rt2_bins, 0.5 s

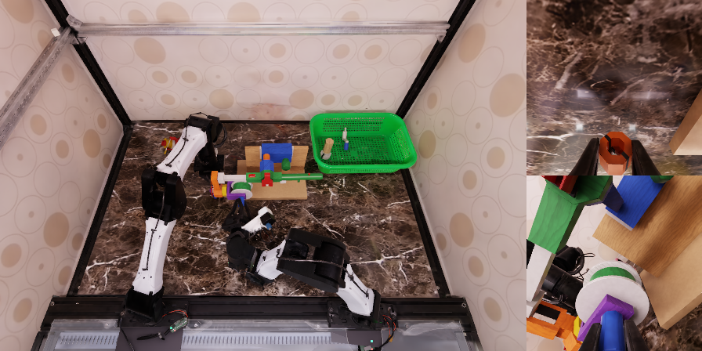R 297 55 127, 100 1 1, 1 -54 -84, 18. L 437 166 50, -15 -5 -99, 5 -100 5, 25. Camera -89 -15 912, 53 0 -85, 0 -100 0

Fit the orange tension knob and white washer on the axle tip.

0 127 127 129 57 126 127 223 130 101 142 80 122 130 255
